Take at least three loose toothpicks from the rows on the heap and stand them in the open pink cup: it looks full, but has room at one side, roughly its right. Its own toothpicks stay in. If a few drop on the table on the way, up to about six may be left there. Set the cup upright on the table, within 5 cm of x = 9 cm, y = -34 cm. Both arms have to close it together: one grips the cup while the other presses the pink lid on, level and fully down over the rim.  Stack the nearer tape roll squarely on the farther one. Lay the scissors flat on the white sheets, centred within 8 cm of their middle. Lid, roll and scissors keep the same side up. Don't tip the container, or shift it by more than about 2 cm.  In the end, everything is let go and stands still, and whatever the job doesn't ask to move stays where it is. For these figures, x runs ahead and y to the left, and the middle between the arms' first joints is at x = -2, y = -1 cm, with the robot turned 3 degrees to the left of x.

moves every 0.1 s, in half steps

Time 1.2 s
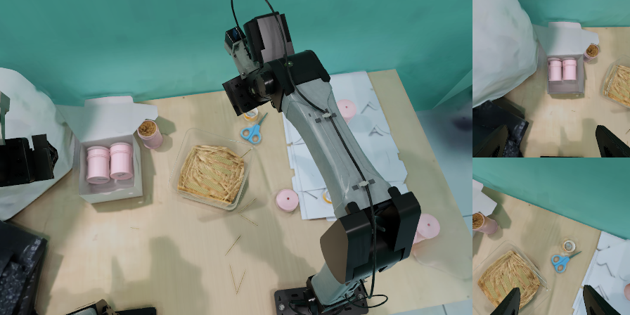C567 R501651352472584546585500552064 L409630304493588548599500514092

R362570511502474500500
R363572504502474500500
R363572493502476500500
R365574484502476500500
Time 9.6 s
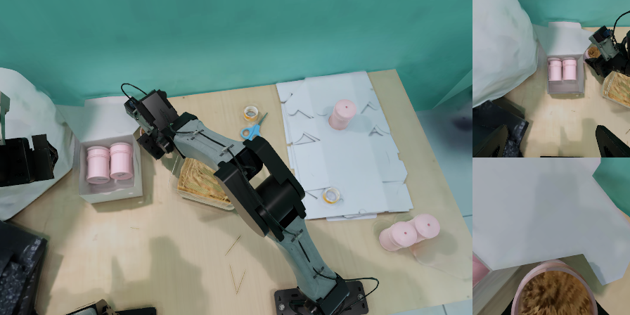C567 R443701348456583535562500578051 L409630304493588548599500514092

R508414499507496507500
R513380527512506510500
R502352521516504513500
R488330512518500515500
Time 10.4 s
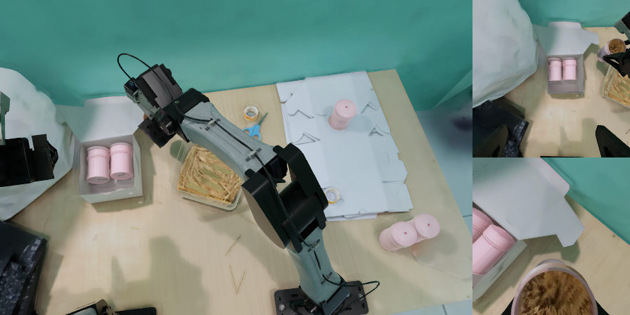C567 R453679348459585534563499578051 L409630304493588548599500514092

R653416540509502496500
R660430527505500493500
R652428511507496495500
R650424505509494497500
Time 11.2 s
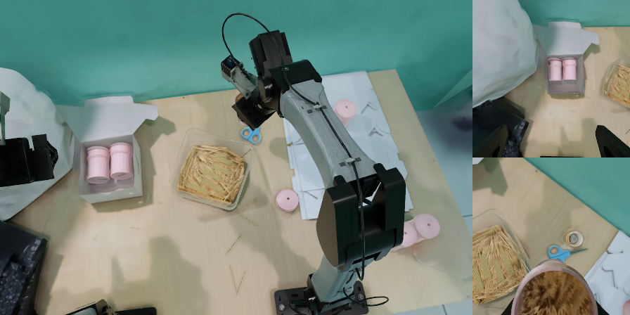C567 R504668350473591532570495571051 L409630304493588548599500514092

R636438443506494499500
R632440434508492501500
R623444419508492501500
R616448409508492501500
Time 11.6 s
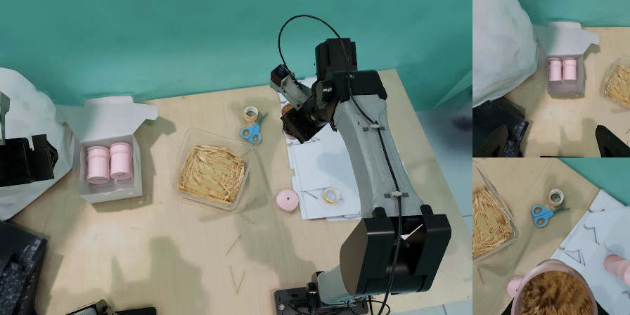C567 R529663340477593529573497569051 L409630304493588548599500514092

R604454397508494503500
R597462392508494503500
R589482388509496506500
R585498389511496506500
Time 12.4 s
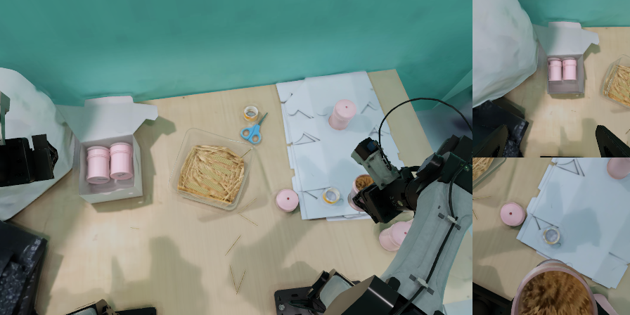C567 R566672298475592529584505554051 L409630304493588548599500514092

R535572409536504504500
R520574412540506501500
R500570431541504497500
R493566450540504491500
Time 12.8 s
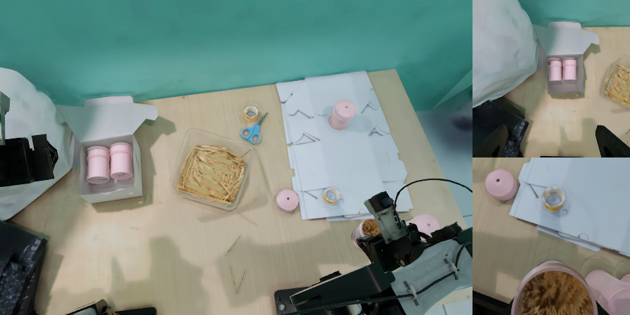C567 R570686282475587541590506543051 L409630304493588548599500514092

R491554480532496492500
R492546501525492496500
R498530512518492499500
R496518511514496501500
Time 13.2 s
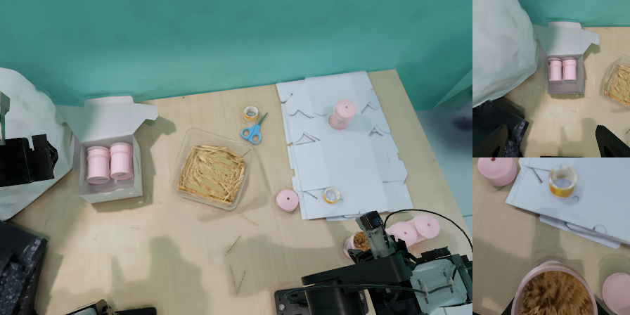C567 R568698279474583549590502544051 L409630304493588548599500514092

R501510508511498496500
R503510505507498495500
R501504504504500499500
R499498508
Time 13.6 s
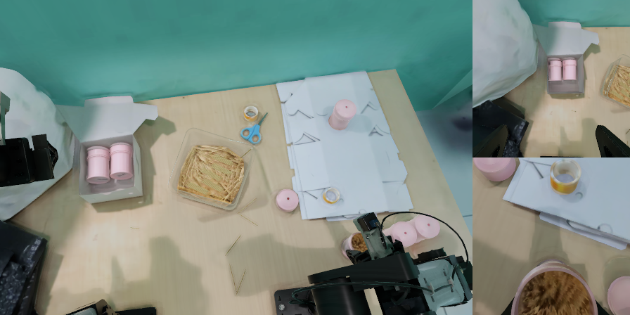C567 R568700279474583549589502545051 L409630304493588548599500514092

R501494506
R501494506
R503494507
R501494506
R503494507
R503492507
R503492507
R503492507
R503492507
R503492507
R503492507
R503492507
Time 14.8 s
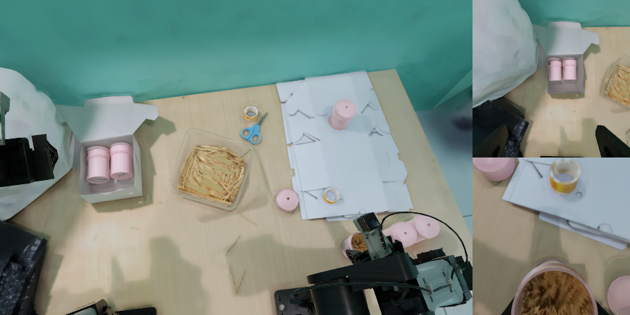C567 R568701279474583549589501545051 L409630304493588548599500514092

R501494506
R501494506
R501494506
R501496504
R501496504
R501496504504502501528
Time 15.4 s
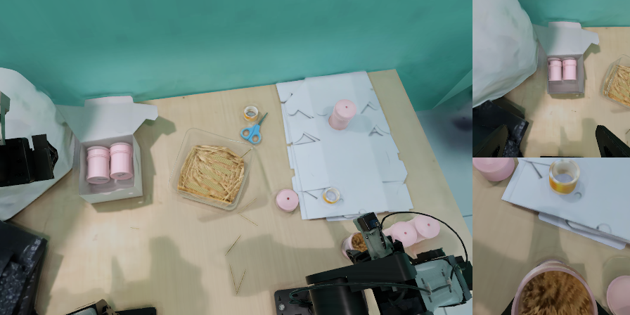C567 R568700279475583549590501545056 L409630304493588548599500514092

R501496504504502501528
R501496504504502501515
R501496504
R501496504
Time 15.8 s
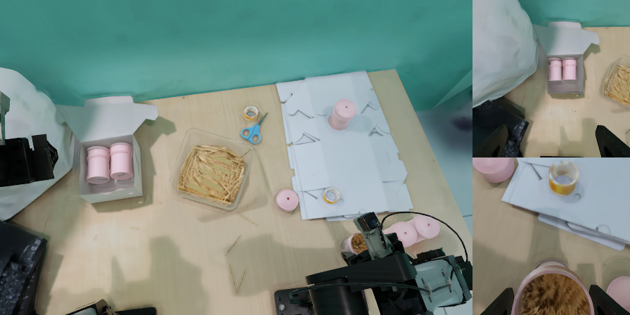C567 R568700279475583550590501544077 L409630304493588548599500514092

R502496502
R511486504503500494500
R523478506504500489500
R525448507504500487500
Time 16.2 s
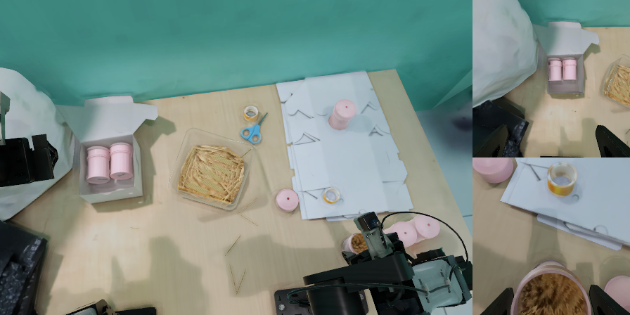C567 R568699279475583550590500544077 L409630304493588548599500514092

R521420506504500489500
R519406506504500489500
R517406505504500489500
R508416510498488487500
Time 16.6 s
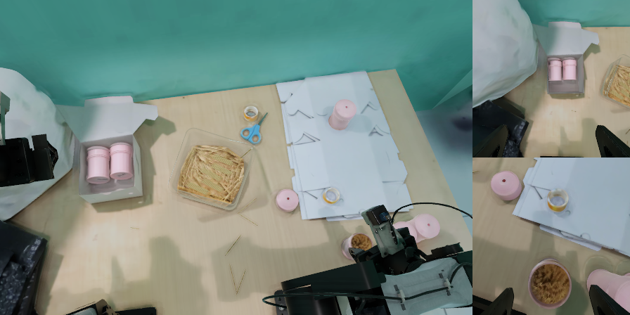C567 R568685279476583550589498545077 L409630304493588548599500514092

R501426514495474485500
R494458521485452483500
R488486522475438481500
R487500526470432474500
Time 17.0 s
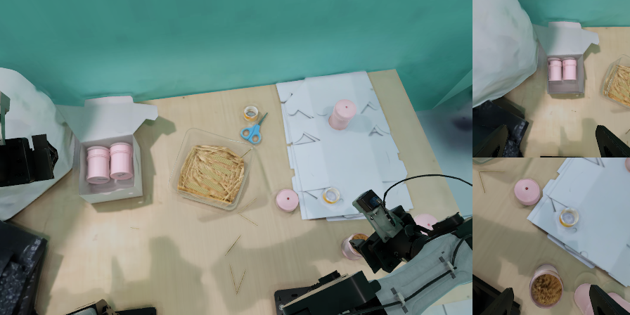C567 R564679285469587538572496569077 L409630304493588548599500514092

R493500529474432467500
R496496534477432459500
R496496536481432458500
R489498541484432456500
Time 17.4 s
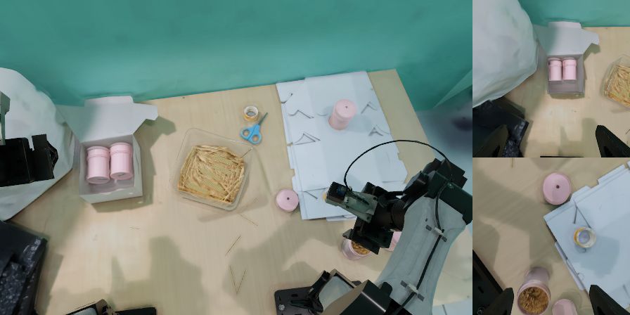C567 R559679290471594518541496591077 L409630304493588548599500514092

R484500544488432455500
R477502551492432452500
R472502554496432453500
R463504556503434452500
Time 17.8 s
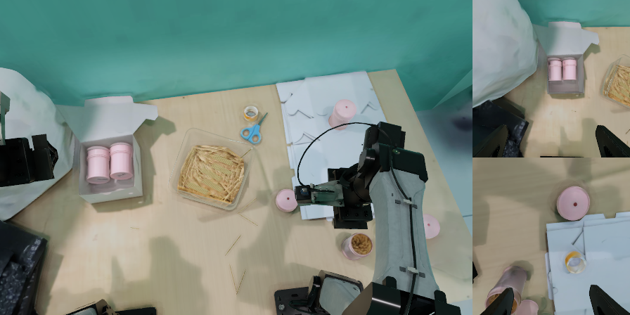C567 R550681299488599504493495600077 L409630304493588548599500514092

R457506559507434452500
R445516545509432453500
R437526533509432453500
R434532527512438455500
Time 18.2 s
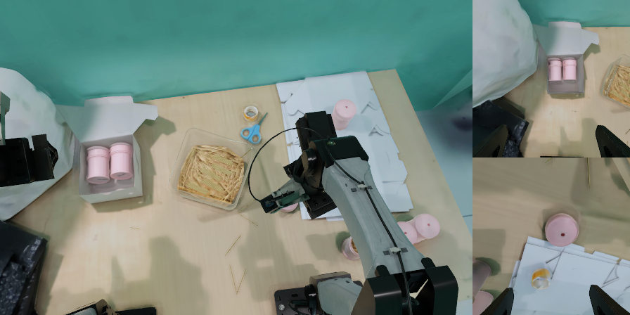C567 R535684306504600509452494587077 L409630304493588548599500514092

R437538521514444458500
R471544513510466467500
R499546508506484477500
R518532503501496482500
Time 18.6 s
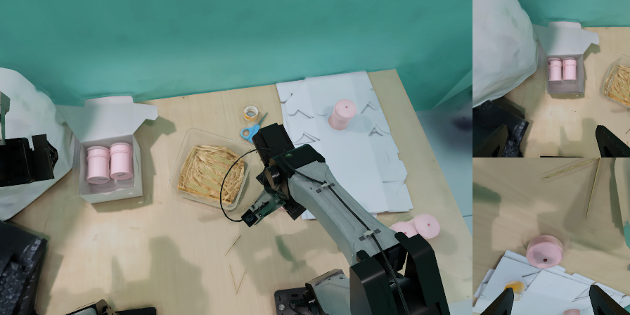C567 R527691308513598516435497576077 L409630304493588548599500514092

R516516501501498486500
R514504503502498488500
R512504502502500490500
R512504502501500492500
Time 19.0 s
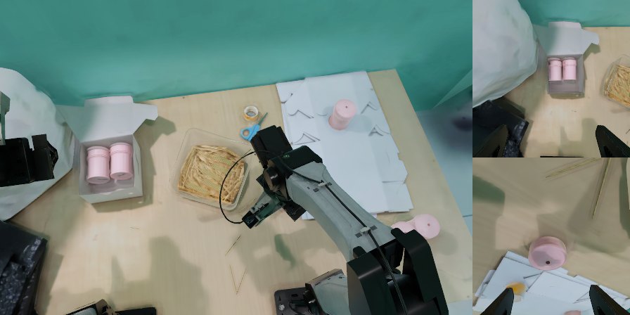C567 R528692308515598516434498575077 L409630304493588548599500514092

R512502502501500492500
R511502504501500492500
R511502504501500492500
R511502504501500492500
R511502504501500492500
R509502504501500492500
R509502504501500492500
R506502501
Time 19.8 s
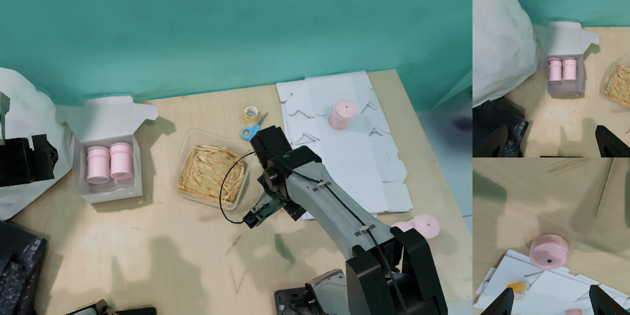C567 R529692308517597516434499576077 L409630304493588548599500514092

R504502501
hold
hold
hold
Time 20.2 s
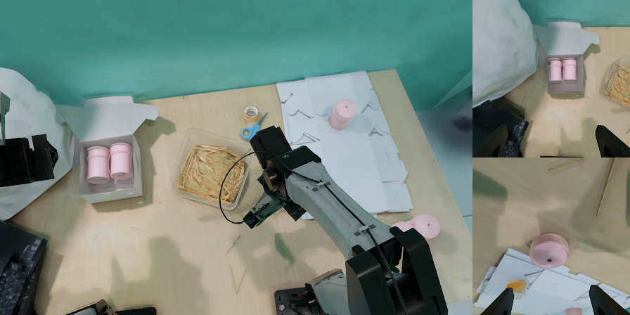C567 R529692308518597516434499575077 L409630304493588548599500514092

R502514500
R502528502
R508536499498498500500
R513536498496496497500
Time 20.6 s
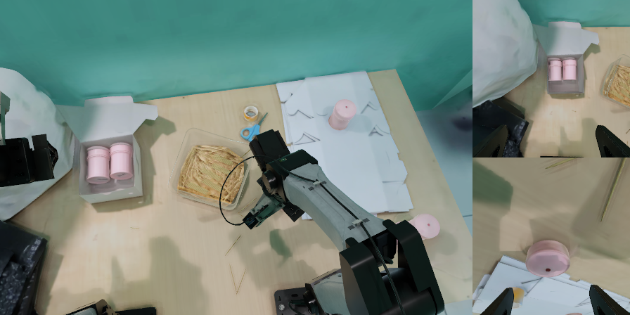C567 R529697309518597517434499575077 L409630304493588548599500514092

R507532497496498499500
R500532498
R500528498
R503526496
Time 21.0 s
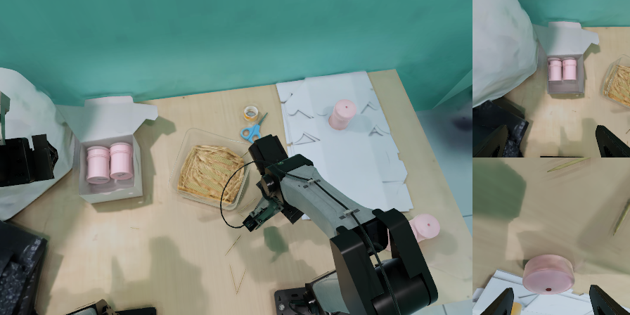C567 R529702309518597516434500575077 L409630304493588548599500514092

R503520496
R502516498
R502514500
R502514500
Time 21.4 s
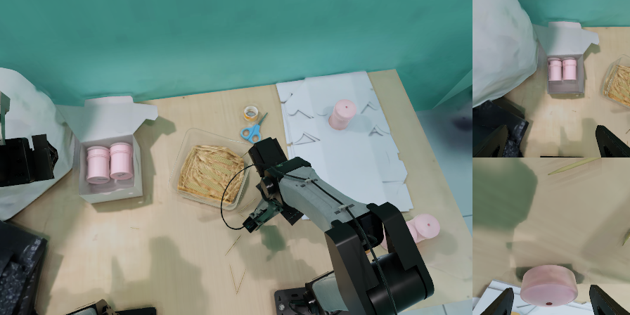C567 R529705309518597516434500575077 L409630304493588548599500514092

R502510498
R502506498
hold
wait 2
R502500500500500500495 L500500500500500500495
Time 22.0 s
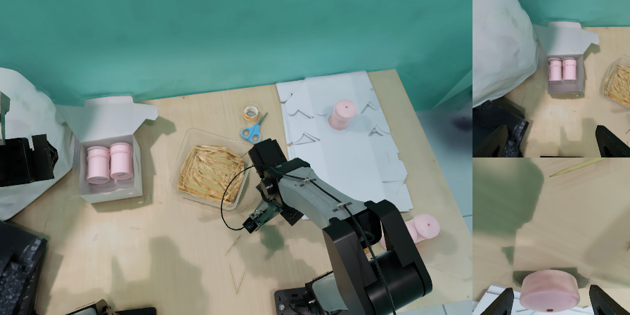C567 R529706309518597516434500575076 L409630304493588548599500514091

R502500498500500500495 L500500500500500500495
R502500500500500500490 L500500500500500500490
R502500500500500500490 L500500500500500500490
R502500502502500502490 L500500500500500500490
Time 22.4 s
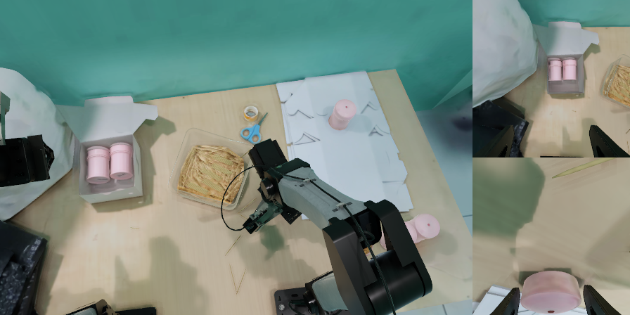C567 R529706309518597516434500575063 L409630304493588548599500514078

R502500502502500500490 L500500500500500500490
R502498500500500500490 L500500500500500500490
R500496500500500500490 L500500500500500500490
R502496500500500500490 L500500500500500500490
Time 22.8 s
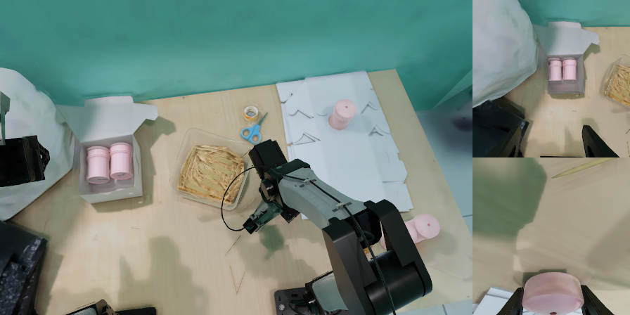C567 R529706309518597516434500575056 L409630304493588548599500514062

R502496502500500500495 L500500500500500500490
R502496502500500500495 L500500500500500500490
R502496502500500500495 L500500500500500500490
R502496502500500500505 L500500500500500500490
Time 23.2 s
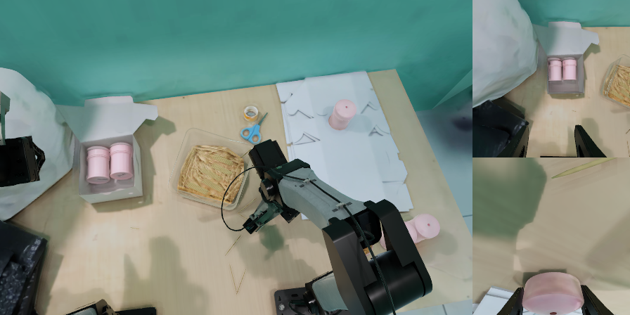C567 R529706309518597516434500575056 L409630304493588548599500514049

L500500500500500500490
L500500500500500500490
R500496502 L500500500500500500490
R499496504 L500500500500500500490
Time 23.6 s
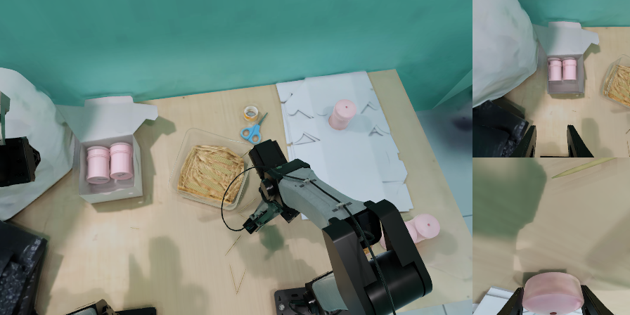C567 R529706309518597516434500575056 L409630304493588548599500514033

R497496504 L500500500500500500490
R497496504 L500500500500500500491
R497496504 L500500500500500500494
R499496504
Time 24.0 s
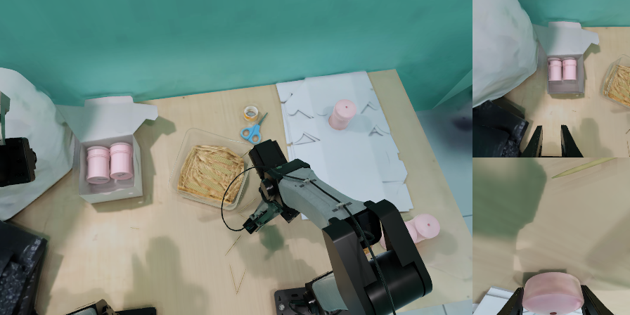C567 R529706309518597516434500575056 L409630304493588548599500514020

R499496504
R499496504
R497496504
R493482515508500503500 L500490502504500503500
R487466526511500506500 L501478504507502505500
R487444526513500506500 L514488523502518513500
R487422528515500507500 L529496542497536518500
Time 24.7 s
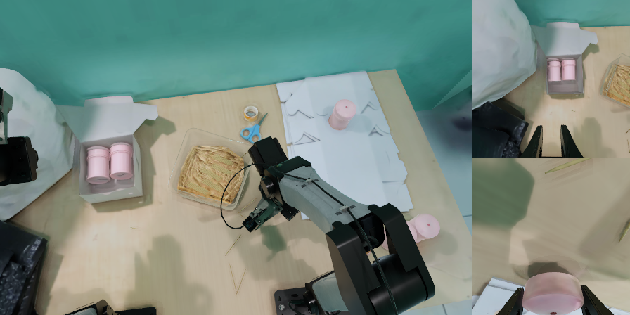C567 R529703309518597517434499575056 L411630306494588547600501510020

R496408522513506506500 L550516562492558523500
R505400519511512508500 L560532570487572526500
R508420524512538514500 L571538570486580530500
R507442528514564523500 L575538567488584530500
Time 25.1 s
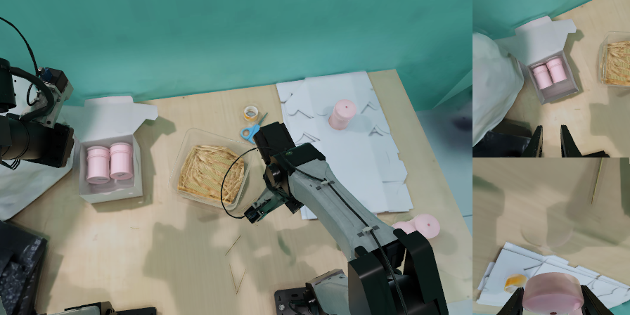C567 R530690311518597518441496580056 L422638316502592538596509473020

R510470524510582524500 L582540562493586529500
R513486519506592523500 L587540558493588529500
R513488521506596523500 L593544549493588527500
R515486519506598523500 L595548546493588527500
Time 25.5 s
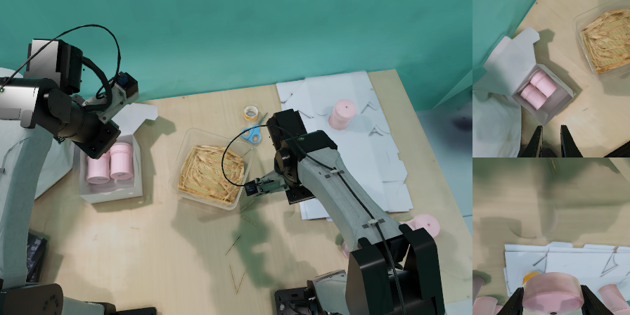C567 R534687313518597514475491596056 L435647324506595529576515437020

R514478521510600524500 L599550538495588526500
R514476523512600523500 L604550533496590524500
R514476523510600522500 L608554524496590522500
R514476521510602522500 L610556520496590522500
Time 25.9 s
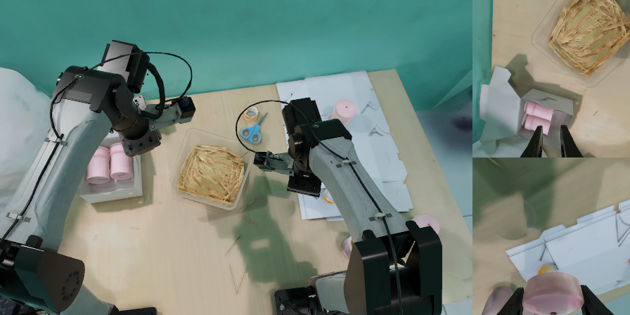C567 R539684315516598509529486595056 L455660328506598518532515406020

R516476521510602522500 L610560510494590519500
R517476519511602520500 L611562504494590519500
R517476519511602520500 L611564496495592517500
R517476519511602520500 L612564490495592517500
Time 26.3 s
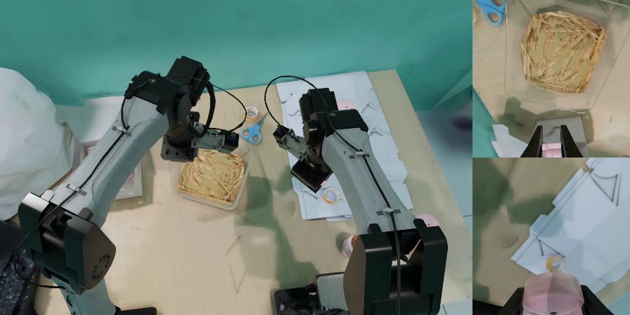C567 R544681316513599506571486569056 L473672327503600508485508401020

R519476520509602520500 L593578478493582515500
R521476518509602520500 L575592469489572514500
R521476518509602518500 L544584471490550510500
R521474518509602518500 L523576476489530506500
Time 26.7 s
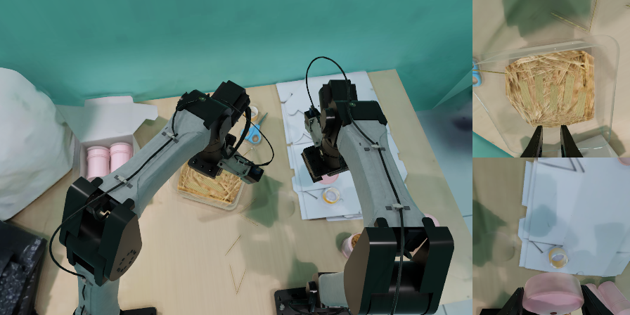C567 R548678317510599503594489532056 L485684323500600503454503411020

R521474518509602518500 L506546489495516505500
R521476516507602518500 L497524495499508504500
R524476514507602516500 L496514499498504502500
R524476514507602516500 L494510499496500499500
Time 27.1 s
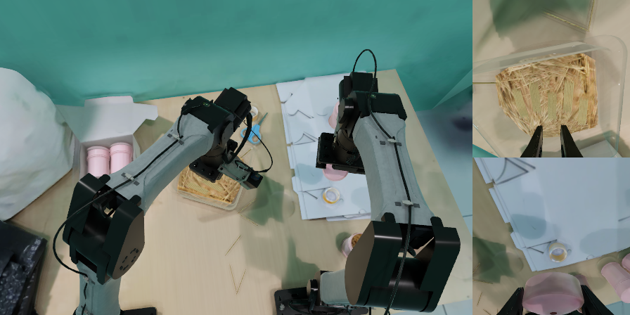C567 R553674318506600502597495477056 L485689322499600502450501414020

R524474514507602516500 L496506501
R526474515505602515500 L498506498
R526474513505602515500 L498506498
R526474513505602515500 L498508498
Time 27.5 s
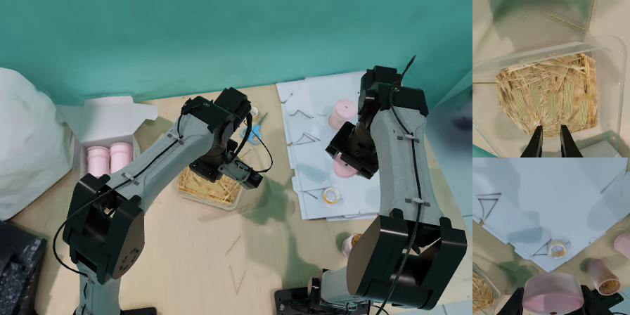C567 R558671318502600501575499434056 L485689322499600502450501414020

R526474511503602515500 L498508498
R526474511504602513500 L498506498
R529476509504602513500 L498508498
R529474507504602513500 L498508498
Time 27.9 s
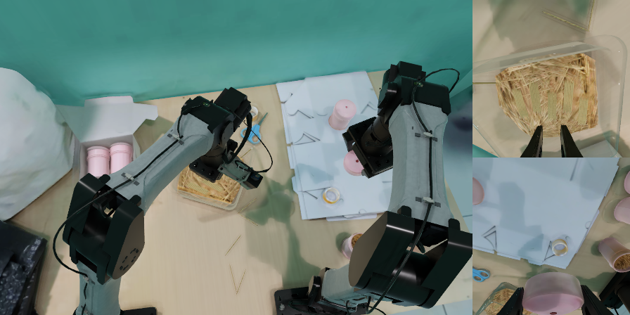C567 R563668318498600501540502408056 L485689322499600502450501414020

R530474505501604514500 L498506498
R530474505501602514500 L498506498
R527478507502594513500 L498508498
R523480508502584511500 L498508498
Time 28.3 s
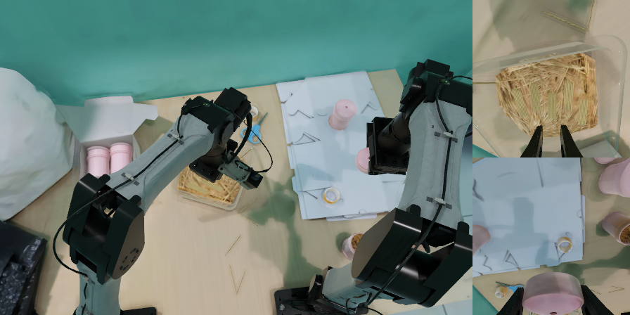C567 R568664318494600503487502401056 L485689322499600502450501414020

R513486508503558509500 L498506498
R506490509503534507500 L498508498
R499504506499516504500 L498508498
R496516501496508501500 L498506498
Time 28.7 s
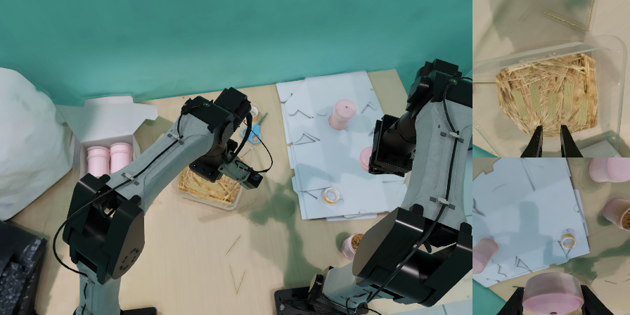C567 R569663318493600504471501404056 L485689322499600502450501414020

R496516501496504499500 L498506498
R496514497496504501500 L498508498
R498512500 L498506498
R498512500 L498506498
R498512500 L498506498
R498512500 L498506498
R498510500 L498506498
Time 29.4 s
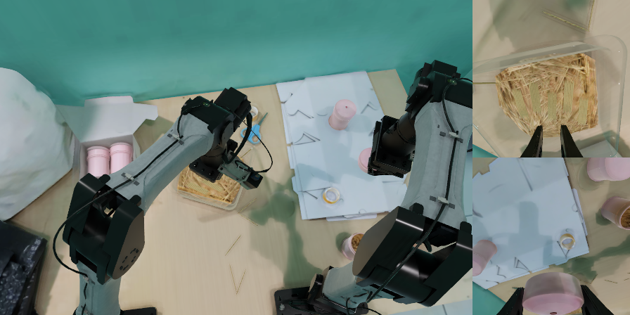C567 R569664318492600503470500405056 L485689322499600502450501414020

R498510500 L498506498
R500508502 L498506498
R500508502 L498506498
R500508502 L500506498
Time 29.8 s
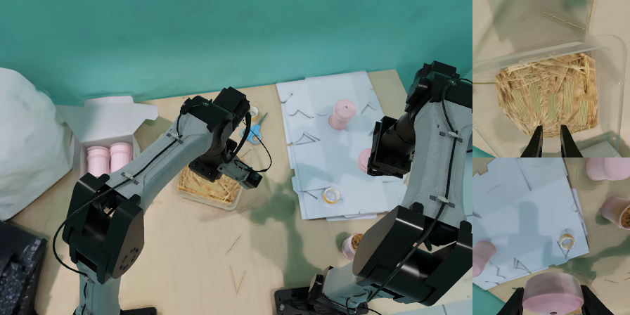C567 R569664318492600502469500405056 L485689322499600502450501414020

R500506502 L500506498
R500506502
R500506502
R500506502
R500506502
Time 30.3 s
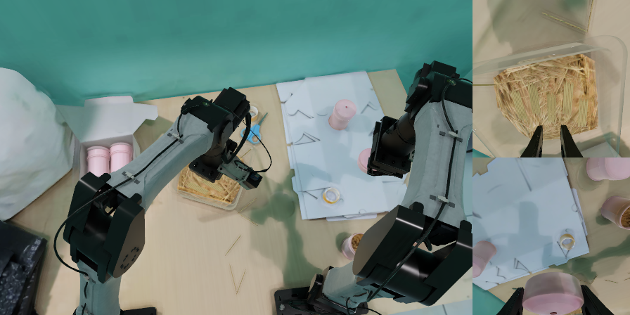C567 R569665318492600502469500405056 L485690322499600501450500414020

R498506500
R498504500
hold
hold
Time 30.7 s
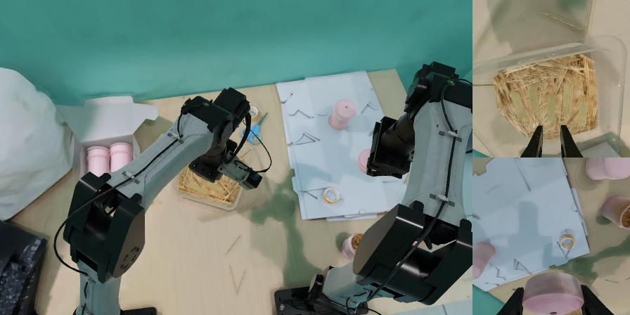C567 R569665318492600502468499405056 L485690322499600501450500414020

hold
L509514496
L518528491500496500500
L518538491
L514538492
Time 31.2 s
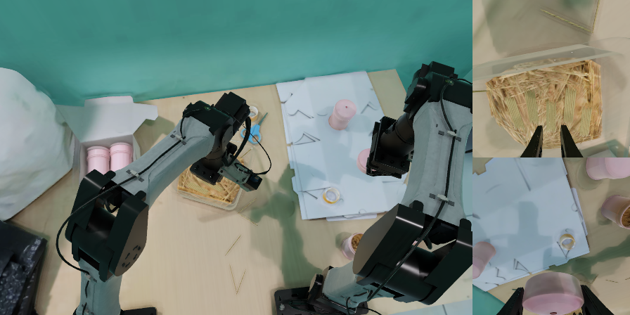C567 R569665318492600502469499405056 L485694322499600500451500413020

L509534497
L502530502
L502524502500498500500
L502518500500494500500
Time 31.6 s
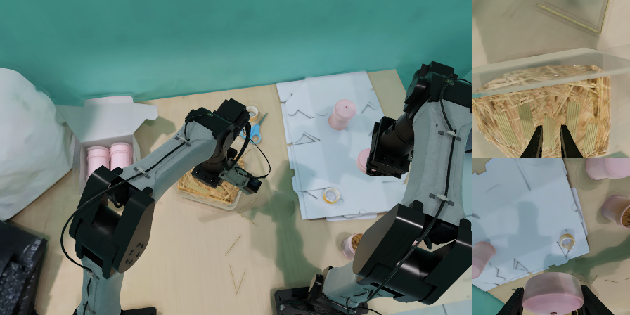C567 R569665318492600502469499405056 L485700322499600500451499413020

L506514501500498498500
L506514501502502498500
L506510501
L504506499
